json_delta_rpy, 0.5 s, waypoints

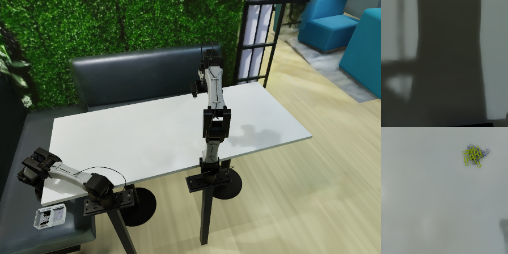R 267 -278 301, 45 -1 -89, -3 -100 -1, 92. L 324 608 -276, 21 -7 -98, 19 -98 11, 79. Camera -618 23 963, 71 -19 -68, -25 -97 0

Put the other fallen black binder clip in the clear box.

{"right": {"position": {"x": 0.1, "y": 0.1, "z": 0.2}, "rotation": {"roll": 0.0, "pitch": -0.1, "yaw": 0.0}}, "left": {"position": {"x": 0.5, "y": 1.0, "z": -3.6}, "rotation": {"roll": 0.7, "pitch": -0.1, "yaw": 0.3}, "grip": 0.87}}
